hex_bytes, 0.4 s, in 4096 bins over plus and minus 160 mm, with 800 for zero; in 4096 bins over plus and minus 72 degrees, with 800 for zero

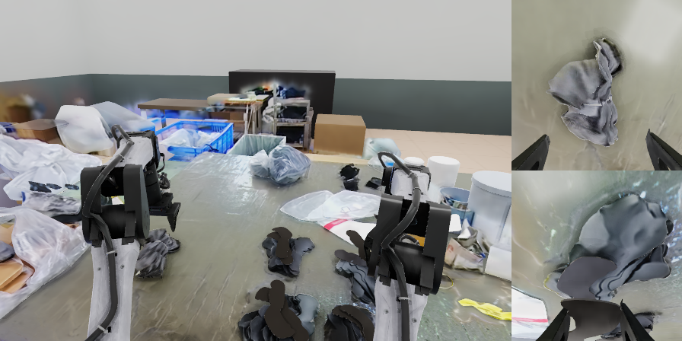R 302 488 624, -15 97 18, -68 3 -73, 43. L -273 444 703, 1 99 11, 100 -1 -5, 91. Camera 560, 0 37 93, 100 0 0

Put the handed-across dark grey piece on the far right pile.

80980482F7FC8028045977FB8058257FC7F77F0000
